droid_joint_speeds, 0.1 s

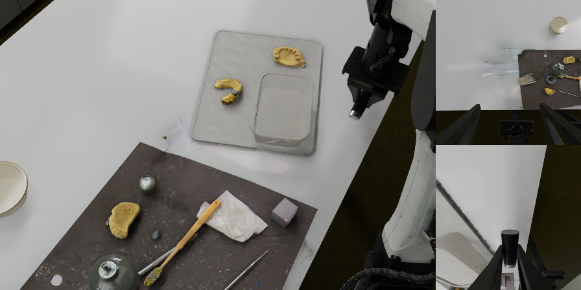R joints -61 112 83 -63 0 27, 177 -530 60, -1 2 -100, -100 -4 1, 22. L joints 14 77 99 -85 6 11, 270 271 314, 47 2 -88, 4 -100 0, 94. Camera 119 76 776, 28 -44 -85, -84 -53 0

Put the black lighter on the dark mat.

[0.28, -0.21, -0.11, -0.07, -0.01, 0.28, 0.81, 0.00, 0.00, 0.00, 0.00, 0.00, 0.00, 0.00]
